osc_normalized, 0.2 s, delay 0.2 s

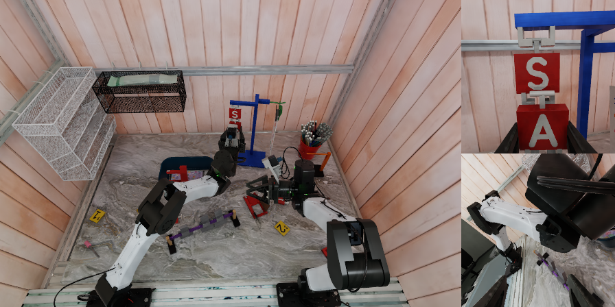R 285 -128 220, 8 100 -5, 78 -10 -62, 61. L 544 -88 250, 95 -17 27, -18 -98 0, 45. Camera -114 -51 893, 64 -2 -77, -3 -100 0

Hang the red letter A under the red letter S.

[0.000, 0.000, 0.000, 0.000, 0.000, 0.000, -0.36, -0.001, -0.001, -0.001, 0.004, 0.004, 0.000, 0.11]
